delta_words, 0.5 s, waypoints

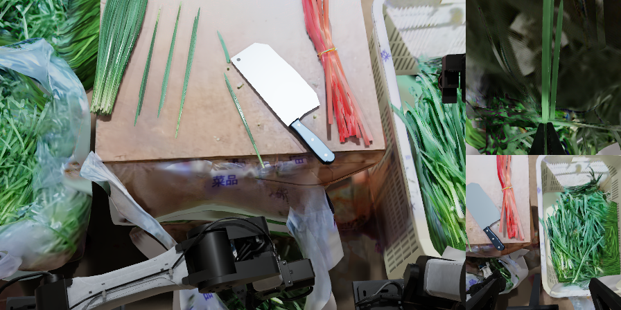R 359 722 430, 0 89 46, 100 -1 2, 95. L 51 1310 228, -6 99 10, 80 -1 60, 5. Camera 1419, 0 92 40, 100 0 0

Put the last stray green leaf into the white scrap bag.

R right 0 L left 4 near 3 tipnear 1 cw 1 tipleft 1 open 11
